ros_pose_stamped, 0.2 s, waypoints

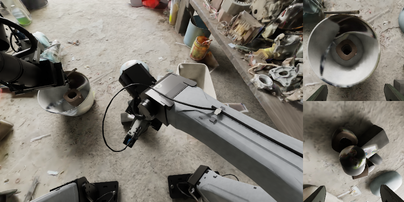R 238 -16 136, 27 13 -95, 51 82 25, 74. L 329 271 227, 45 5 -89, 17 -99 3, 80. Camera 60 -10 557, 48 -8 -87, -8 -100 4
right_pose: {position: {x: 0.2376, y: -0.0155, z: 0.1355}, orientation: {x: 0.280, y: 0.948, z: 0.101, w: 0.111}}
right_gripper: {position: 0.0740}
left_pose: {position: {x: 0.3292, y: 0.2712, z: 0.2275}, orientation: {x: -0.969, y: -0.085, z: -0.232, w: 0.006}}
left_gripper: {position: 0.0795}

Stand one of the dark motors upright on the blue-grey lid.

right_pose: {position: {x: 0.2374, y: -0.0151, z: 0.1315}, orientation: {x: 0.265, y: 0.953, z: 0.094, w: 0.114}}
right_gripper: {position: 0.0737}
left_pose: {position: {x: 0.3226, y: 0.2802, z: 0.1990}, orientation: {x: -0.971, y: -0.137, z: -0.193, w: 0.025}}
left_gripper: {position: 0.0796}
